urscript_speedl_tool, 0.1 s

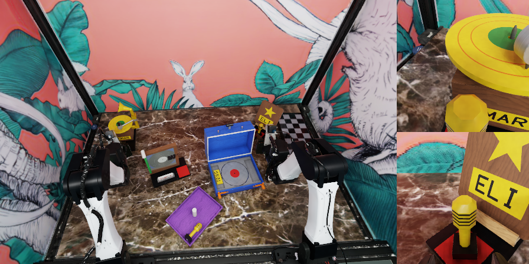R 292 773 603, -5 21 98, 100 0 5, 41. L -384 777 569, -37 29 88, 92 -1 39, 11. Camera 827, -1 78 63, 100 1 0

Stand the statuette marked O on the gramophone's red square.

speedl(in_tool([0.000, 0.000, 0.000, 0.00, 0.00, 0.00]), a=5) # right
rq_move(143) # right
speedl(in_tool([-0.006, -0.006, 0.005, 0.00, 0.00, 0.00]), a=5) # left
rq_move(255) # left
